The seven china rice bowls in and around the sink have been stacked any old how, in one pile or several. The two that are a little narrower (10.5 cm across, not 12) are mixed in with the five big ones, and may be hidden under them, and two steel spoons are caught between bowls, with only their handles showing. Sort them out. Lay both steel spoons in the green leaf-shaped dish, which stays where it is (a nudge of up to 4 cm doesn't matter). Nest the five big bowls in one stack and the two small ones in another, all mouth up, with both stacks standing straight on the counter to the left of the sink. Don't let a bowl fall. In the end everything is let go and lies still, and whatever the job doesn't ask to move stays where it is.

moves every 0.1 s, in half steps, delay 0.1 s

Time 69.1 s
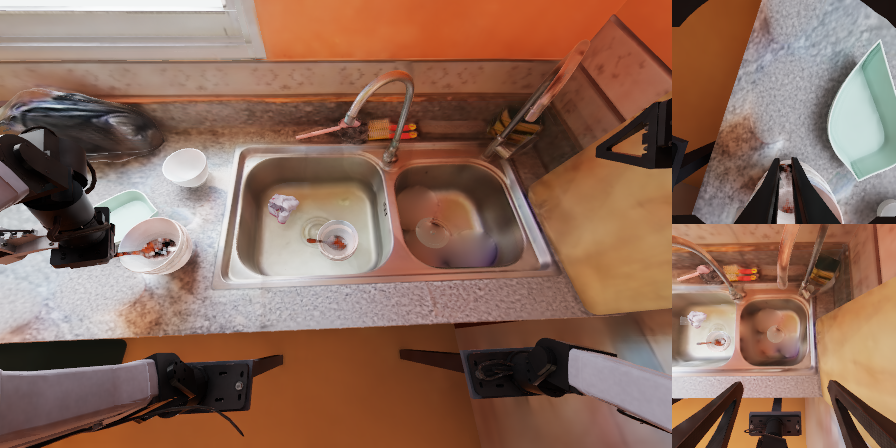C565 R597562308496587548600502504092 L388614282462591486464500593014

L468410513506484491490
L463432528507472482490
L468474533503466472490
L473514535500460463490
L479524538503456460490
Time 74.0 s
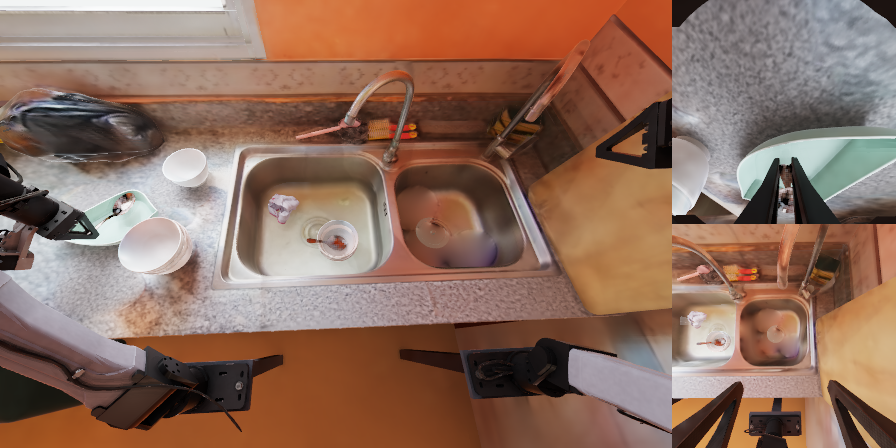C565 R597562308496587548600502504092 L364631300509600498410509544014

L493532504499506501514
L494532503499506501512
L496530501497506500511
L497522497
L497510497
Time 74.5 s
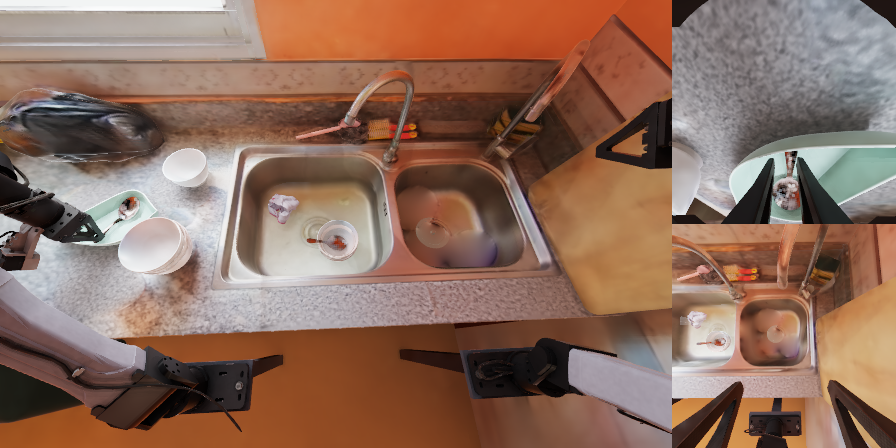C565 R597562308496587548600502504092 L364634300509600497411510546025

hold
L497474497
L500448497
L504410493497490503508
L510374487494480503508
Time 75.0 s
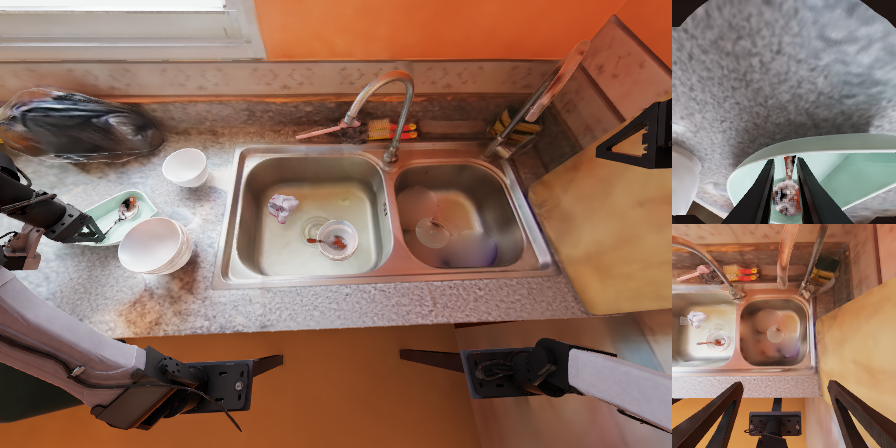C565 R597562308496587548600502504092 L363632301509600497412509546029

L523362474490466504505
L532354465489452506500
L539358452497460503500
L535388462500472503500
L525420472501482501500
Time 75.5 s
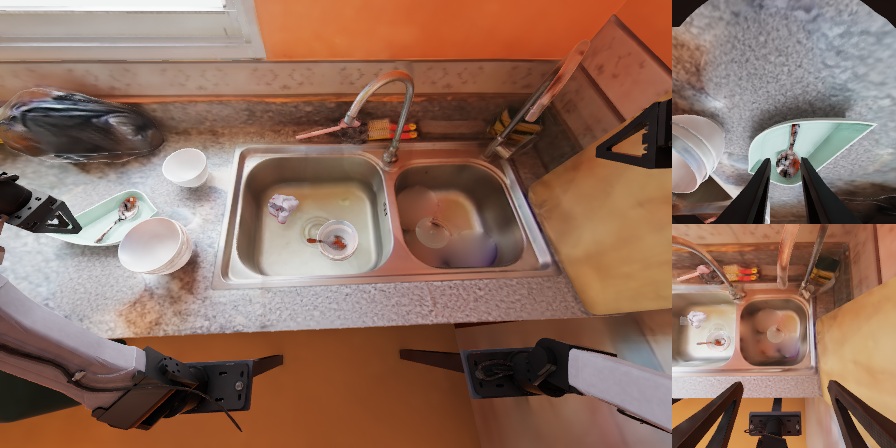C565 R597562308496587548600502504092 L366614297507600496406508532033

L521452482500488500500
L517468486499490499500
L514468489499490499500
L514468489499490499500
L511468491500492500500
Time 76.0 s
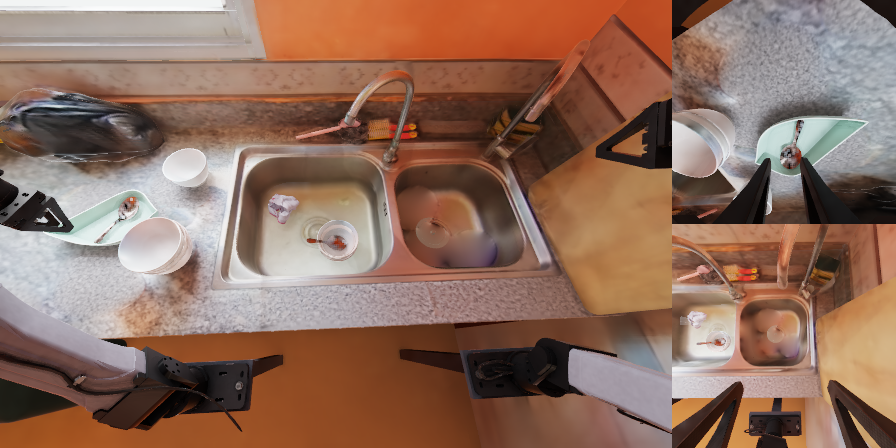C565 R597562308496587548600502504092 L367612296509599494405510528033

L506470497503496503500
L501474501504496504500
L497486503
L497498503
L499506504
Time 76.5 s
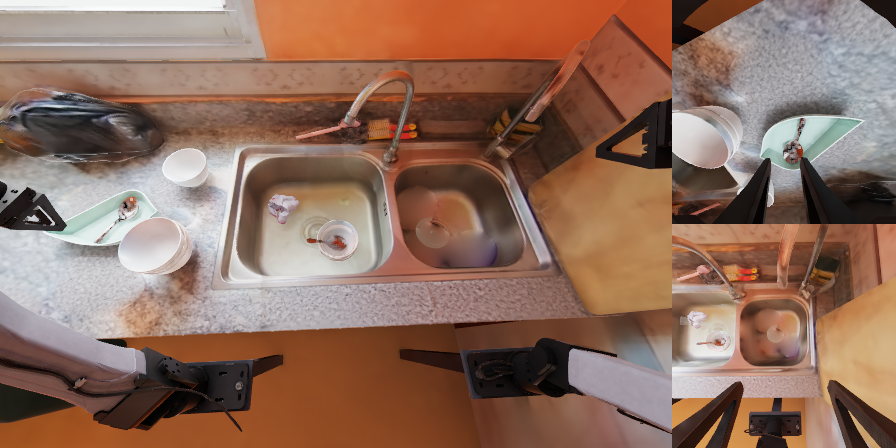C565 R597562308496587548600502504092 L368607295507600495404508527033

L499506504
L499506504
L497506503
L497506503
L500506503
L500506503
L499506501
L500506503
L516504507503512497500
L534504511504526496500
L551502514507540496500
L565498517511554494500
L569486521516564496500
L567482521518568496500
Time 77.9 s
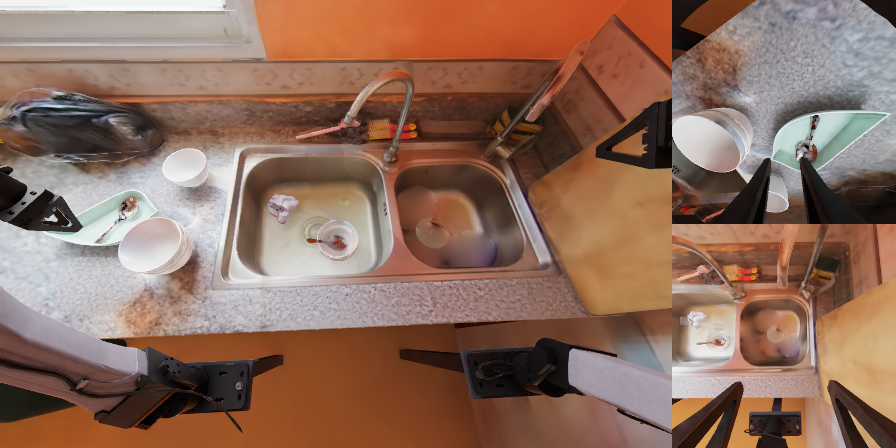C565 R597562308496587548600502504092 L375609296510599494408512537033

L565486520518568496500
L567490518517570494500
L567492518517570494500
L567492521518572493500
L568492520518572493500
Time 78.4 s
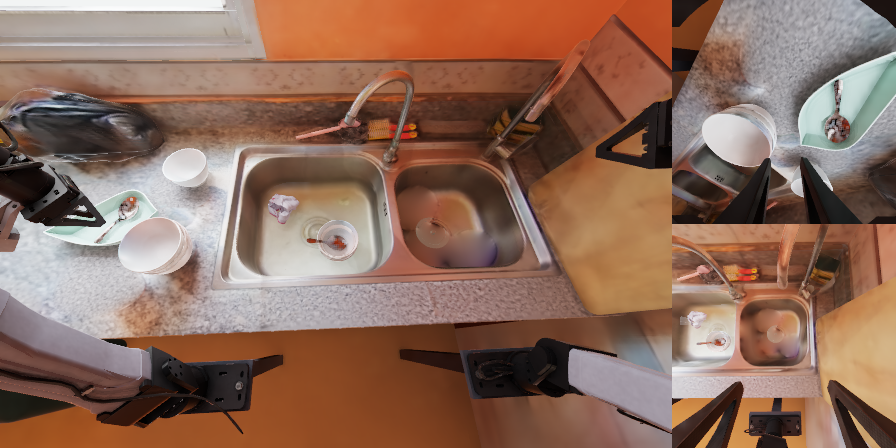C565 R597562308496587548600502504092 L388607299513599497427511568033

L568492520520570494500
L568492517520570494500
L568490517520570494500
L567490518520570494500
L567492518518570493500
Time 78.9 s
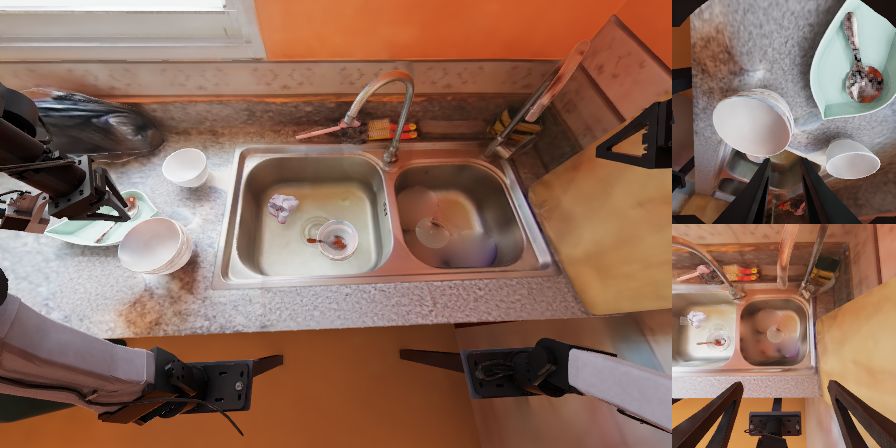C565 R597562308496587548600502504092 L400607303516599499454509589033

L569492518518570493500
L569492515518570493500
L571492514520570491500
L568492514520570491500
L568496514520570491500
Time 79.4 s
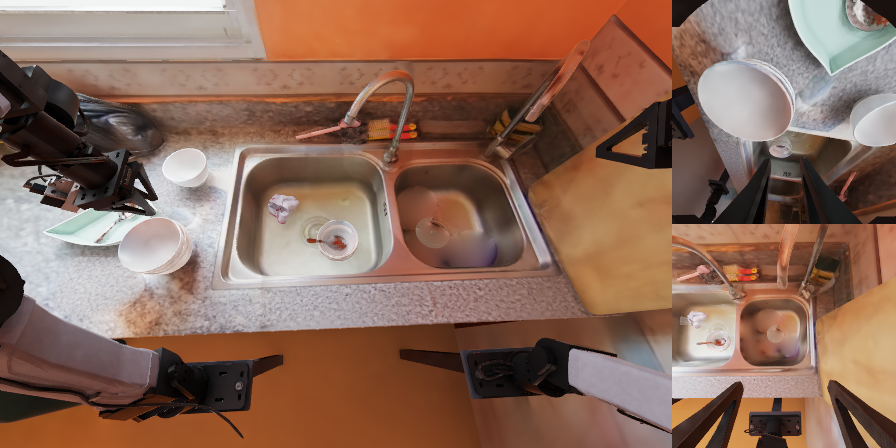C565 R597562308496587548600502504092 L412606307521598498487505599033

L569498515520570491500
L571502514521570490500
L569504515521570490500
L569510515523570489500
L569512518523570489500
